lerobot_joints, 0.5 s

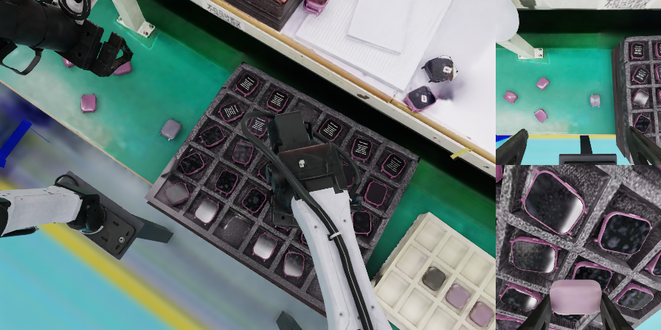R joints 45 110 100 -83 0 106, 246 -48 139, -3 -2 -100, -87 -49 3, 44. L joints 13 77 99 -85 6 12, 273 345 307, 48 1 -88, 0 -100 -1, 92. Camera 118 -42 825, 21 14 -97, 56 -83 0
{"right_j1.pos": 45.4, "right_j2.pos": 109.5, "right_j3.pos": 100.0, "right_j4.pos": -82.9, "right_j5.pos": 0.2, "right_j6.pos": 106.4, "right_grip.pos": 48, "left_j1.pos": 12.7, "left_j2.pos": 77.0, "left_j3.pos": 99.2, "left_j4.pos": -84.6, "left_j5.pos": 6.4, "left_j6.pos": 11.7, "left_grip.pos": 100}

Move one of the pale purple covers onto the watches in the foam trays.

{"right_j1.pos": 46.4, "right_j2.pos": 110.1, "right_j3.pos": 100.3, "right_j4.pos": -81.6, "right_j5.pos": 0.2, "right_j6.pos": 106.3, "right_grip.pos": 41, "left_j1.pos": 12.7, "left_j2.pos": 77.0, "left_j3.pos": 99.2, "left_j4.pos": -84.6, "left_j5.pos": 6.4, "left_j6.pos": 11.7, "left_grip.pos": 100}
